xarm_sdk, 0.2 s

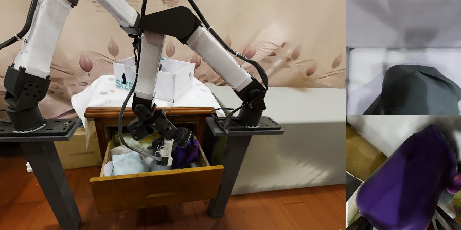R 79 -138 107, 12 -64 -76, 67 62 -41, 74. L 394 -16 293, 43 -24 -87, -52 -85 -2, 58. Camera -410 -2 523, 86 -14 -49, -13 -99 6
right.set_servo_cartesian([79.0, -137.6, 107.3, -151.7, 30.0, 148.0])
right.set_gripper_position(685)
left.set_servo_cartesian([394.4, -15.8, 292.8, -178.4, -29.5, -32.4])
left.set_gripper_position(536)

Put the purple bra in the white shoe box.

right.set_servo_cartesian([65.6, -95.6, 158.4, -154.0, 29.6, 146.6])
right.set_gripper_position(626)
left.set_servo_cartesian([403.5, -24.5, 365.0, -179.1, -33.1, -32.0])
left.set_gripper_position(541)
